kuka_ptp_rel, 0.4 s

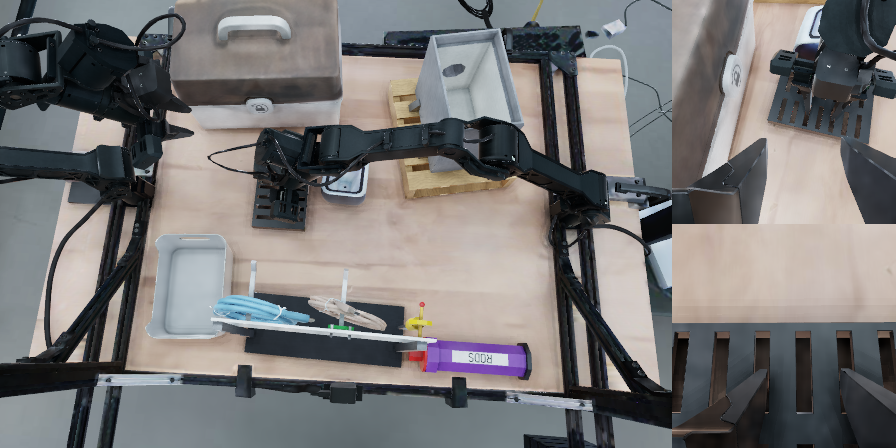R joints -2 146 121 -31 -1 0, 22 160 28, 1 56 -83, 100 -2 -1, 38. L joints 17 42 61 -69 2 3, 45 277 253, 16 -62 -77, -97 -24 -1, 39. Camera -307 12 942, 27 2 -96, 5 -100 0

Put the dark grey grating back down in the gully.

R: PTP_REL {A1 0.07, A2 -0.27, A3 0.16, A4 -0.36, A5 0.24, A6 0.34}
R: GRIP(0.0)
L: GRIP(40.5)
